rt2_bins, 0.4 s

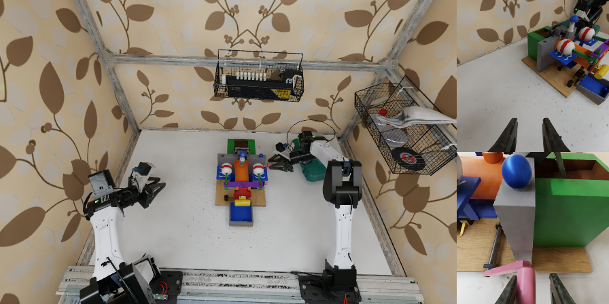R 473 -139 80, 1 88 -48, 100 1 4, 34. L 273 297 216, 70 -59 -41, -65 -76 -2, 29. Camera -128 51 879, 64 1 -77, 3 -100 1

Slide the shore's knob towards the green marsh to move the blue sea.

0 128 123 130 130 130 128 146 128 128 128 128 128 128 174
